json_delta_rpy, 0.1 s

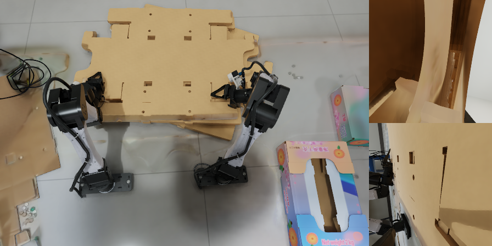R 321 -240 73, 23 83 -50, 1 -52 -86, 77. L 464 269 37, 95 -8 -31, 31 -2 95, 45. Camera -146 -32 1007, 36 -6 -93, -7 -100 4

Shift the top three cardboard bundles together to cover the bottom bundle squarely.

{"right": {"position": {"x": 0.5, "y": -0.2, "z": -0.3}, "grip": 0.85}, "left": {"position": {"x": 0.0, "y": -0.2, "z": 3.0}, "rotation": {"roll": 0.0, "pitch": -0.2, "yaw": 0.0}, "grip": 0.37}}
